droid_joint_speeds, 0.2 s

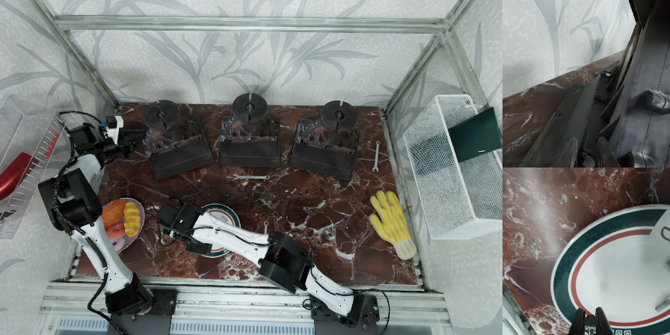R joints 67 137 122 -75 0 -14, 178 123 56, -1 -1 -100, 99 -17 -1, 10. L joints 26 141 97 4 76 28, 545 386 100, 58 -80 -14, -78 -60 18, 18. Camera 28 -32 927, 43 2 -90, 3 -100 -1

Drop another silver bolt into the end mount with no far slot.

[-0.01, -0.09, -0.11, 0.08, 0.02, 0.03, 1.00, 0.00, -0.01, 0.01, -0.01, 0.00, -0.01, 0.79]
